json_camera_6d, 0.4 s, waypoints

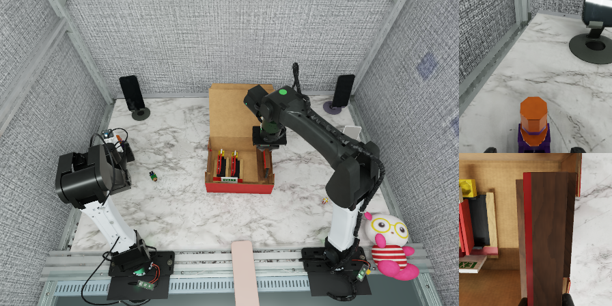R 122 -16 825, 1 44 90, 100 0 -2, 18. L -437 -31 983, -31 -54 78, 94 -28 18, 48. Camera 856, 0 -55 -84
{"right": {"position": [0.122, -0.016, 0.825], "rotation": [0.011, -0.896, 0.444, 1.000, 0.004, -0.017], "gripper": 0.018}, "left": {"position": [-0.437, -0.031, 0.983], "rotation": [-0.120, -0.793, -0.597, 0.943, -0.278, 0.181], "gripper": 0.048}}

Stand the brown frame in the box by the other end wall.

{"right": {"position": [0.123, -0.026, 0.827], "rotation": [0.036, -0.911, 0.411, 0.999, 0.030, -0.022], "gripper": 0.000}, "left": {"position": [-0.437, -0.031, 0.983], "rotation": [-0.120, -0.793, -0.597, 0.943, -0.278, 0.181], "gripper": 0.049}}
